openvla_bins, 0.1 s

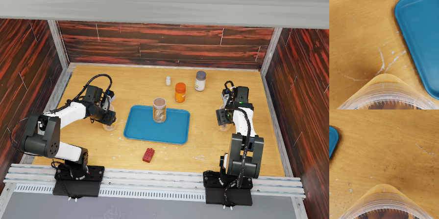R 271 34 1280, -10 12 99, 98 -16 12, 65. L -262 35 1331, 25 18 95, 89 34 -30, 64. Camera 1093, 1 -68 -73

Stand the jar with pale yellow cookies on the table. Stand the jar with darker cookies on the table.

129 131 131 128 128 129 165 128 129 129 128 128 128 165
